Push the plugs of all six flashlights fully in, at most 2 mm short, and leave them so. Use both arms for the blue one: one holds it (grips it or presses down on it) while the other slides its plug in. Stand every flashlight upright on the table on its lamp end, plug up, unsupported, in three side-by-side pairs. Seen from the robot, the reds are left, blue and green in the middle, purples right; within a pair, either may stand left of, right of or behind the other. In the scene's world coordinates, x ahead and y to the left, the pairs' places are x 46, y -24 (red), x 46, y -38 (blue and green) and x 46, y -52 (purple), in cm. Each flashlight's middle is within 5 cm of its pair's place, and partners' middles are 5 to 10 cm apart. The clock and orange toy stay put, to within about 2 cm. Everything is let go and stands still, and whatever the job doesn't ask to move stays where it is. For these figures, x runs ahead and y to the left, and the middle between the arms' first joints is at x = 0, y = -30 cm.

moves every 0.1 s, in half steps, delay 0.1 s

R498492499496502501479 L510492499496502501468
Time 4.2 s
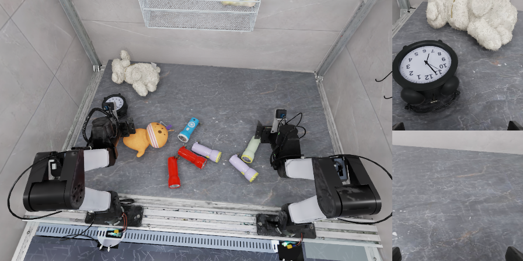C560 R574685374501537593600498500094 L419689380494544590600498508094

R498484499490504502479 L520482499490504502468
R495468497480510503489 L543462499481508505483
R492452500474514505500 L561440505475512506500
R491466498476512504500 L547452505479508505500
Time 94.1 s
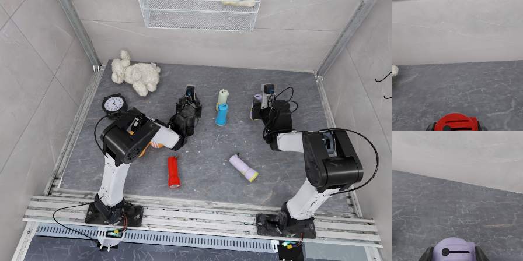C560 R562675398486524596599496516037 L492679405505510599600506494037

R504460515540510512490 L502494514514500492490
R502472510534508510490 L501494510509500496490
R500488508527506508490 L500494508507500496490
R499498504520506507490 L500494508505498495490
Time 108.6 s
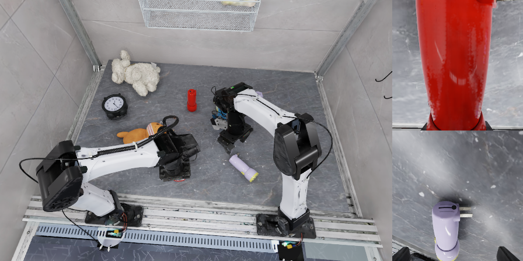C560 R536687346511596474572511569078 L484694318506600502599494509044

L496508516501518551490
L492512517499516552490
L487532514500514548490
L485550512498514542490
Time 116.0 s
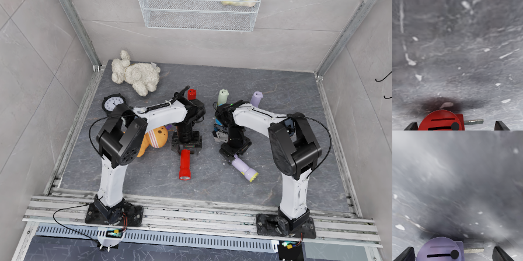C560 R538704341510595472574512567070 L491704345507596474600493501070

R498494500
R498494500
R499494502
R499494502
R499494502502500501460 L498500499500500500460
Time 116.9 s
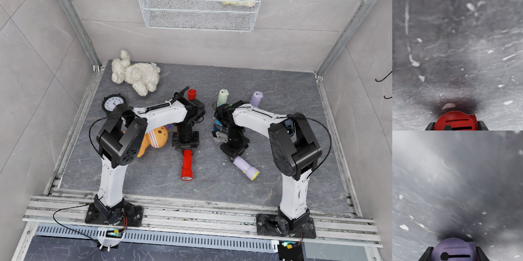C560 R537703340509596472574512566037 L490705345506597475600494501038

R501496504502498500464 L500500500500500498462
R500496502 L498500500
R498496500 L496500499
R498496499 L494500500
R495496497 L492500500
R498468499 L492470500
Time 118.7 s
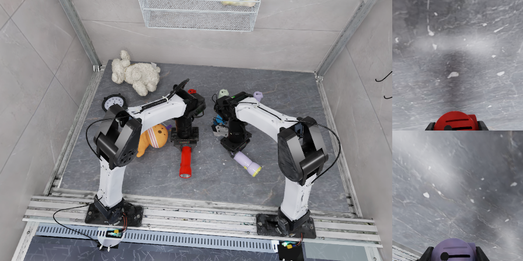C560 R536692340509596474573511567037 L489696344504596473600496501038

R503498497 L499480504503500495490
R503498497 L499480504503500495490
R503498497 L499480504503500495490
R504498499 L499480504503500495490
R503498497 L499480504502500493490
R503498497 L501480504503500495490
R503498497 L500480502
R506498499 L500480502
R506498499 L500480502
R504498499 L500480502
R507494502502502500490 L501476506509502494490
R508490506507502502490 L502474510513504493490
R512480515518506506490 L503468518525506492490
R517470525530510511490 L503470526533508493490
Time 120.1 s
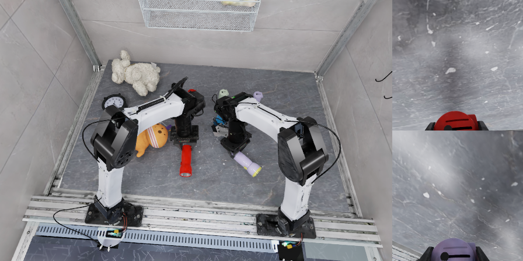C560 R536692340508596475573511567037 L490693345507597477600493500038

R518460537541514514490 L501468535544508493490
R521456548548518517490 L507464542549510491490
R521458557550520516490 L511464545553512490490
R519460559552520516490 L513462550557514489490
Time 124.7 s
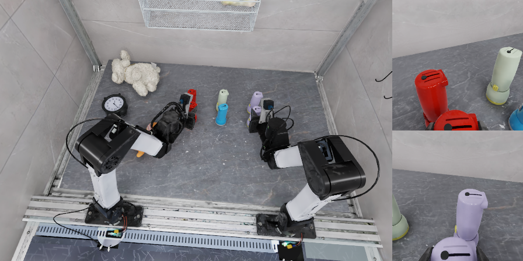C560 R560678384488522597599500513036 L495679391543519588590502456038

R510484508508504500490 L500496500
R510484506508504500490 L500496500
R510484506508504500490 L498496500
R510484506508504500490 L500496500
R510484506508504500490 L500496500
R510484506508504500490 L500496500
R508484506508504500490 L500502500501500498520
R508484506508504500490 L500508500501500498520
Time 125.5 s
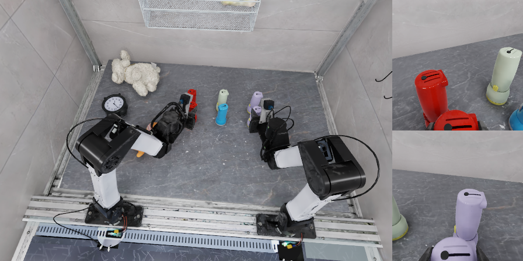C560 R560678384488521597599500512036 L495679391543519588590502456038

R503486505506502500490 L500508500501500498519
R503486505506502500490 L498506500500494498500
R503486505506502500490 L499500502500490498500
R503486505506502500490 L499498502501486498500
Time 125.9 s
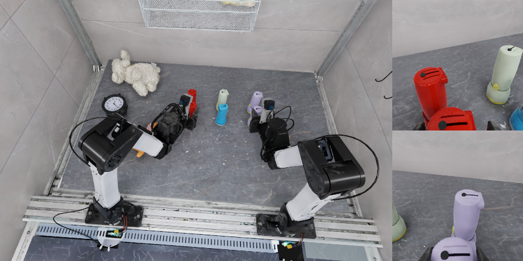C560 R561678384489521597599500511036 L495681391542519589590502457057

R501486506506500500490 L499500504501482498500
R501486504506500500490 L505500503500486498500
R501486504506500500490 L505496503499492496500
R499486504506500500490 L503488505500494494500
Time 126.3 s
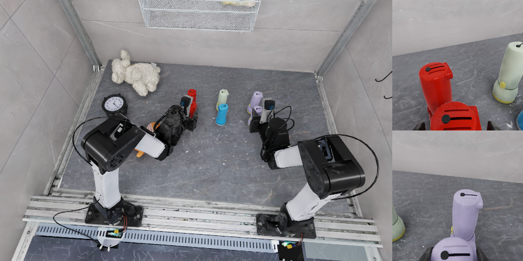C560 R561678384489521597599500511036 L494682391537519591592504462057

R499486504 L504488507500496494500
R499486504 L505488505500496494500
R499486504 L505488505500496494500
R499486504 L505488505500498494500
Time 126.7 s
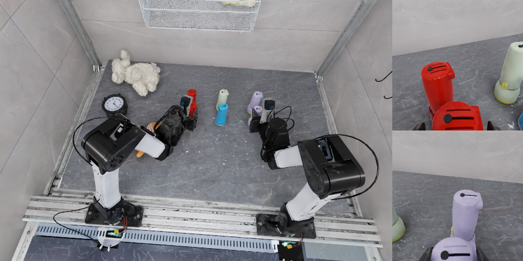C560 R561678385489521597599500511036 L494682391536519591593504463057

R499486504 L507488504500498494500
R499486504 L507488504500498494500
R499488504 L507488504500498494500
R499490504 L507488504500498494500
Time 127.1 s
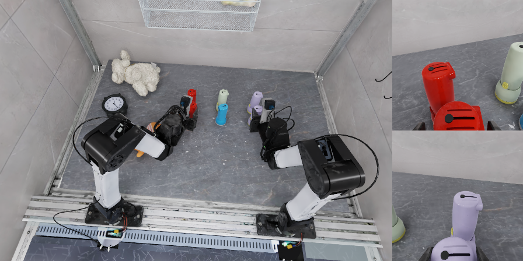C560 R561678385489520597599500511036 L494682391535519592593504463057

R500492502 L507488504500498494500
R500494502 L507490504
R500496502 L506494500
R500494502 L504500499
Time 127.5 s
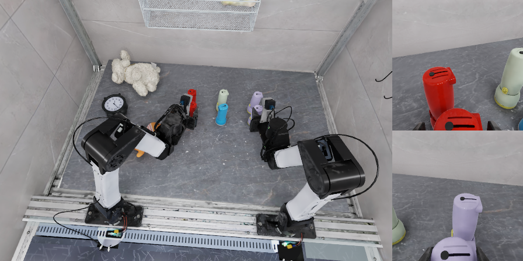C560 R561677385489519598599500511036 L494680392535518592593502464057

R500496502
R500496502
R500496502
R500496502
R500496502
R500496502
R500496502
R500496502
R500496502 L500502500498500500460
R500496502 L500502500498500500460
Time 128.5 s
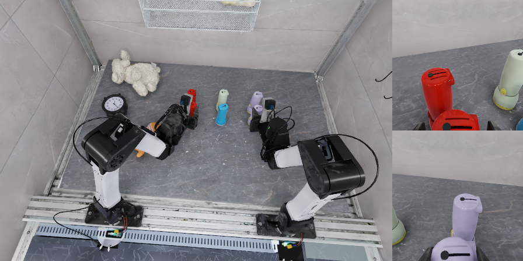C560 R561677385489519598599500511036 L495680392535517592593502464048

R500496502 L500502500500500500461
R500496502 L500502500500500502463
R500496502 L500502500500500502463
R499496502 L500502500500500502463
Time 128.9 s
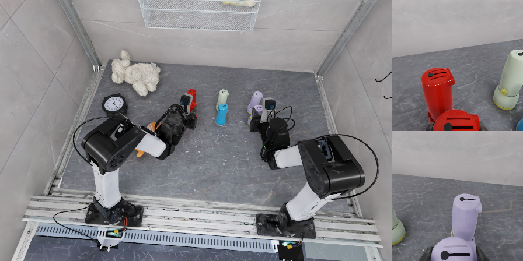C560 R561677385489519598599500511036 L495680392535517592593501464037

R499496502
R499496502
R499496502
R499496502
R499496502
R499496502
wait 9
R500508498
R500516498
R500518498500500500526 L500502500498500500525
R500516498498500500526 L500502500498500500525
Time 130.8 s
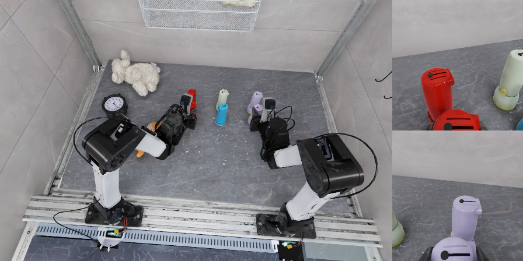C560 R561677385489518598599500511037 L495680392535517592593502464038

R499506496500500500523 L500500500498500500523
R501506496
R502498485 L496482491
R504490474 L494468483
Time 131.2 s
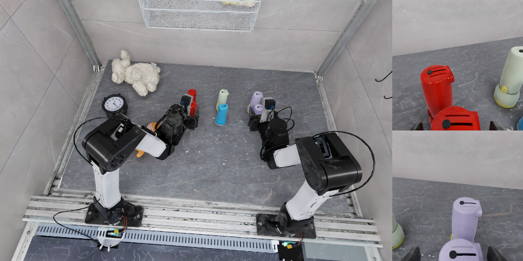C560 R561677386489516598599500511061 L495681391535519592593503464061

R505468447494500500500 L483444457
R509458421492500500500 L472416433
R513468399485500498500 L462406415505498495500
R512486394481502497500 L459410412503498495500
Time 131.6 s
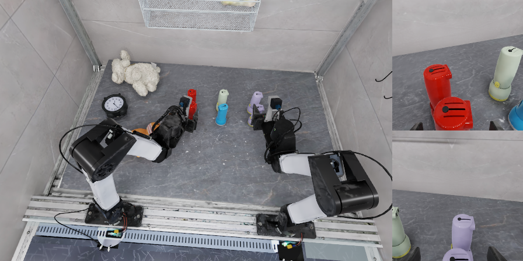C560 R562663379489508599599501511061 L493675385536519591593503463061

R507530424474502496500 L466452439
R503566456468500496500 L476488469496496499500
R503590481466502494500 L483512490494494501500
R502586485468500496500 L486520493492496502500
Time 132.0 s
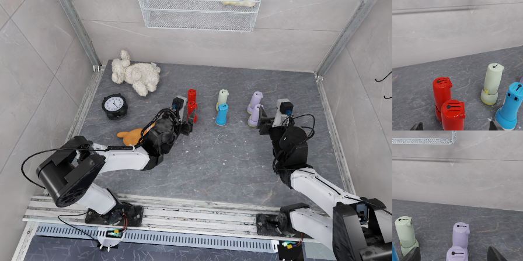C560 R563655369489506599599501511061 L490664376537515592593502463061

R502562485476500496500 L488512495494496500500
R501554487481500497500 L490508494
R501548487483500498500 L490506494
R501544487485500498500 L492502494
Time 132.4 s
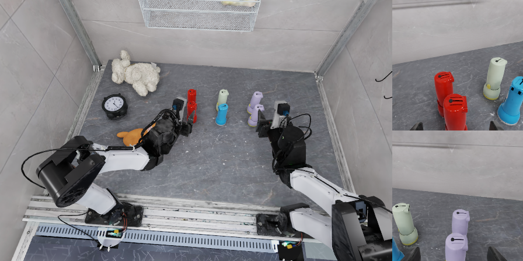C560 R563658369489511599599500511061 L489666376536517592593504463061

R501544487485500498500 L492502494
R501544487485500498500 L492502494
R501544487485500498500 L493500496
R501544487485500498500 L493500496
R501540487485500500500 L493502496
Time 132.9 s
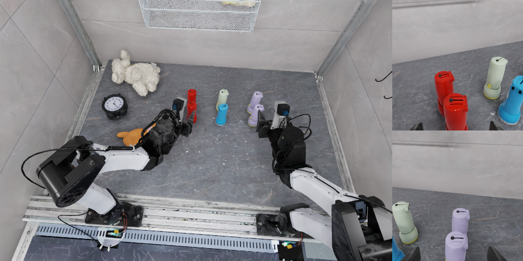C560 R563660369489513599599500511061 L489666376535518592593504463061

R500528492489500499500 L493500496
R499514496 L493500496
R500504498 L493500496
L493500496
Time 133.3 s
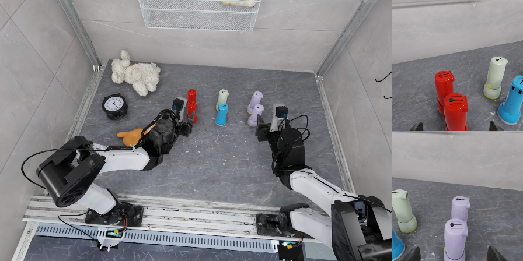C560 R564664368490518598599500511061 L489666376535518592593504463061

L493500496
L493500496
L493500496
L493500496
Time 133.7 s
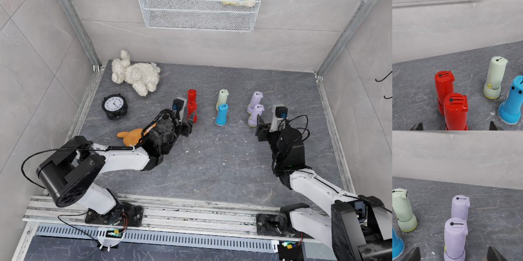C560 R564664368490518598599500511061 L489666376535518592593503463061

L493498496
L495496495
L495496497
L495496497
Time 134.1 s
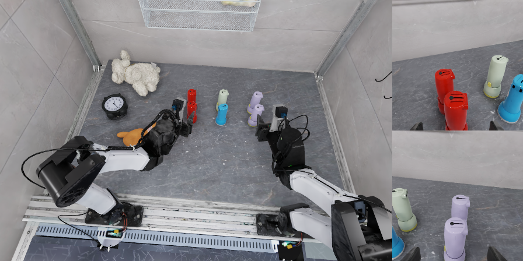C560 R564664368490519598599500511061 L489667376535519592593503464061

L495494497
L495494497
L495494497
L495494497
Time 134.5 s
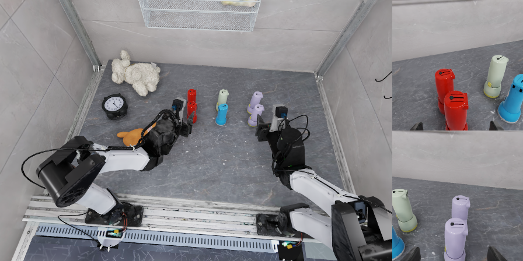C560 R563664368489518598599500511061 L489667376535519592593503464061

L495496497
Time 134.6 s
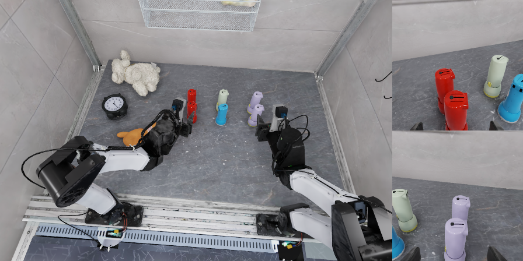C560 R563664368489518598599500511061 L489667376535519592593503464061

done
